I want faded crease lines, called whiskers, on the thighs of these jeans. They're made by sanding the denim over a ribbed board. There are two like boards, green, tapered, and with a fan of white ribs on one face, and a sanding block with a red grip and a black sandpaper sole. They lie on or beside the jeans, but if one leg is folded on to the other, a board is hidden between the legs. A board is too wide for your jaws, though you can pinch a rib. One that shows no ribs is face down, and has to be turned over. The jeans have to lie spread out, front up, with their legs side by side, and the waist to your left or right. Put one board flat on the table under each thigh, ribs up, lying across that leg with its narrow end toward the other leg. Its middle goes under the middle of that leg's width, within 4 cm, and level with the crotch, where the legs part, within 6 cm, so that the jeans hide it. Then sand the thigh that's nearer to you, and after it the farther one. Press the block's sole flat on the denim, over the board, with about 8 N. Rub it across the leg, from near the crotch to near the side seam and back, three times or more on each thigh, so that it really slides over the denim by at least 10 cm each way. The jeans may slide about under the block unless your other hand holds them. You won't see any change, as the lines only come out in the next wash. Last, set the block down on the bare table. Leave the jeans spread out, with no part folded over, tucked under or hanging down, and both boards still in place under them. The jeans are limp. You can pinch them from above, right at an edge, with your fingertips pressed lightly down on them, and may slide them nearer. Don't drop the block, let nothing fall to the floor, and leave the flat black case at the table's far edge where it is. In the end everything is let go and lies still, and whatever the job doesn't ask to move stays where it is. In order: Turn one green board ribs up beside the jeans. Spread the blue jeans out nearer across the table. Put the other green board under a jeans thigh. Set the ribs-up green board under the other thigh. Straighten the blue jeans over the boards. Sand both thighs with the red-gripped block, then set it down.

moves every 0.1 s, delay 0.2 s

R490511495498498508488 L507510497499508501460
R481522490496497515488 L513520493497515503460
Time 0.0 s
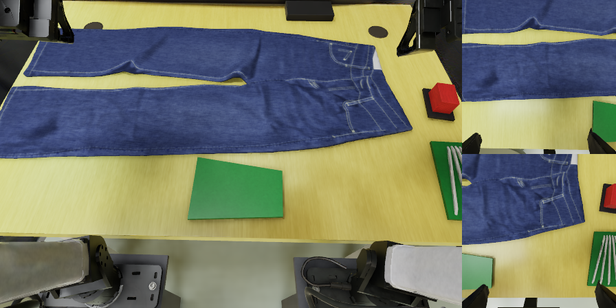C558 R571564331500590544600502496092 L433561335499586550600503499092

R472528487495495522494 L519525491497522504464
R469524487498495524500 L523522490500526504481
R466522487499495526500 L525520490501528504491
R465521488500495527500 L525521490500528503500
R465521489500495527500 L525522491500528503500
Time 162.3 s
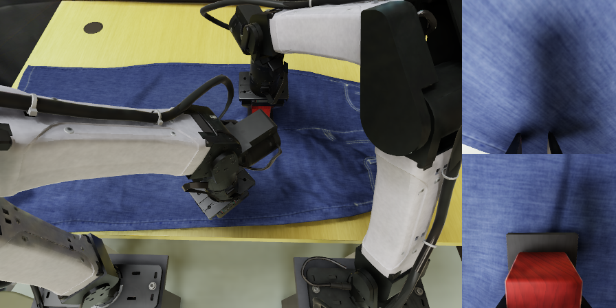C558 R518628361504597524600496498043 L498634303508599507578489562021

R502523484493499498490 L493507495
R502521500497499498490 L493507495
R503519513501499498490 L493507495
R503519511 L493507495
R503523522 L493507495
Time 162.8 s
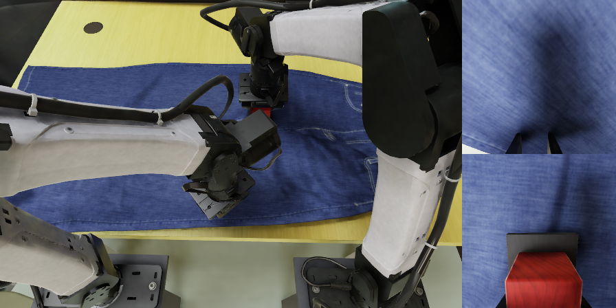C558 R518628361504597525600497498043 L498634303508599507578489562021

R507527531496500497490 L493507495
R510529535495501496490 L493507495
R513529536495501496490 L493507495
R515531536494500495490 L493507495
R515532532494500495490 L493507495
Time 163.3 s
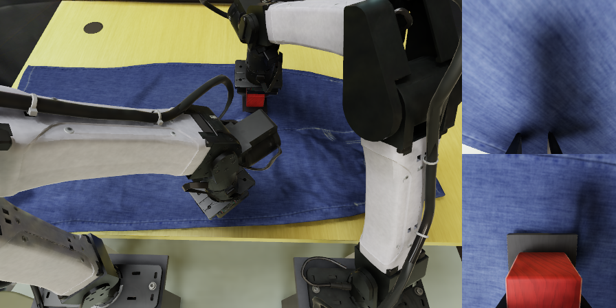C558 R515628373500596529600500498043 L498634303508599507578489562021

R512531531494499495490 L493507495
R510529530493499495490 L493507495
R506525522494499496490 L493507495
R503521513495499497490 L493507495
R506527489489499496490 L493507495
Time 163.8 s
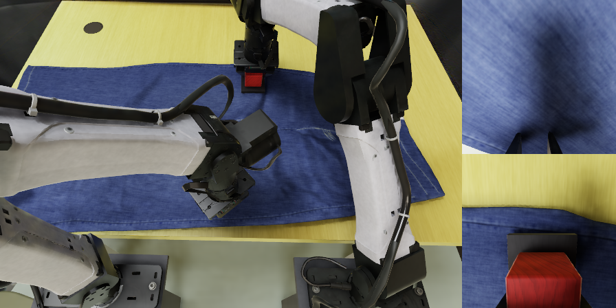C558 R514628389501596529600500498043 L498634303508599507578489562021

R509533471485498495490 L493507495
R511538458481498495490 L493507495
R512540455480498494490 L493507495
R512542445479498494490 L493507495
R512543434478498494490 L493507495
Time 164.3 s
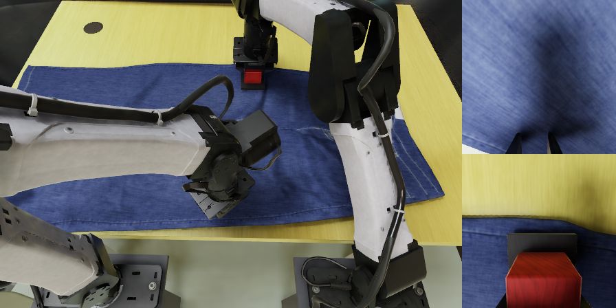C558 R514628390501596528600499498043 L498634303508599507578489562021

R512542442480498494490 L493507495
R509544438479498494490 L493507495
R506545445480498494490 L493507495
R506542434480498494490 L493507495
R505542441480497494490 L493507495
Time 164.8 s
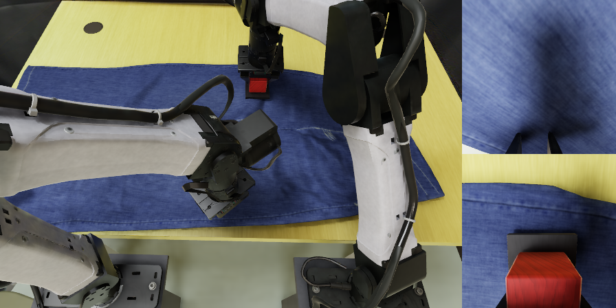C558 R517628381502597525600499498043 L498634302508599507578489562021

R505540432480497494490 L493507495
R505540432481497494490 L493507495
R504539437481497494490 L493507495
R503536436483497495490 L493507495
R503533430485497496490 L493507495
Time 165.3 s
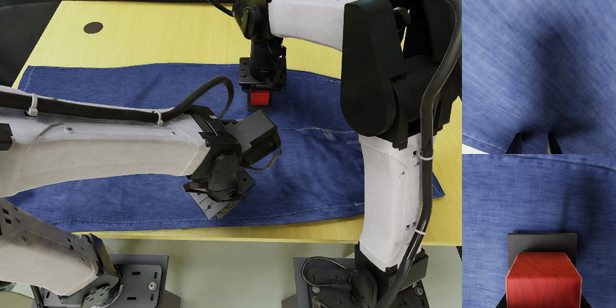C558 R518627371503597524600497498043 L498634302508599507578489562021

R504532434483497495490 L493507495
R503532448483497496490 L493507495
R502529464486498497490 L493507495
R501525467489498497490 L493507495
R501523483493498498490 L493507495
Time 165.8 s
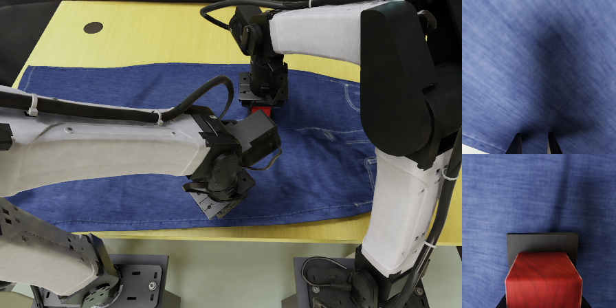C558 R518628361504597525600496498043 L498634302508599507578489562021

R502521499497499498490 L493507495
R502519513500499498490 L493507495
R503519511 L493507495
R503523521498499498490 L493507495
R507526531496500497490 L493507495
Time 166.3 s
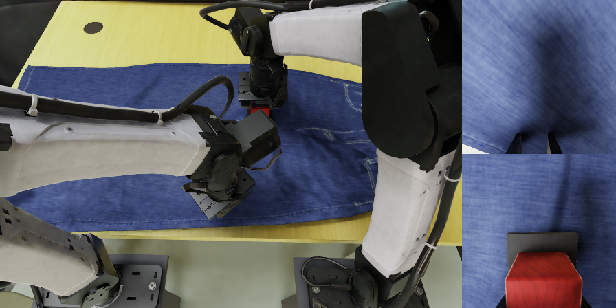C558 R517628362503596527600497498043 L498634302508599507578489562021

R510528535495500497490 L493507495
R513529536495500496490 L493507495
R514530536494500495490 L493507495
R514532532494500495490 L493507495
R512530531494499495490 L493507495
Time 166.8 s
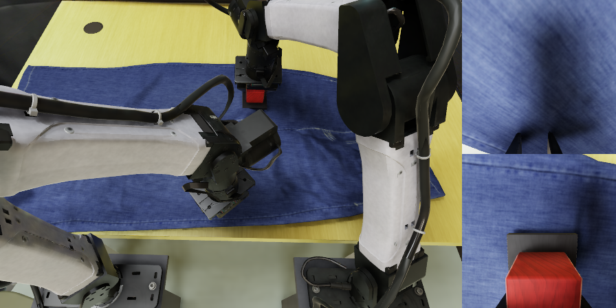C558 R515628376500596529600500498043 L498634302508599507578489562021

R510529530494499495490 L493507495
R506525523494499496490 L493507495
R503520513495499497490 L493507495
R506527490490499496490 L493507495
R509533471485498495490 L493507495
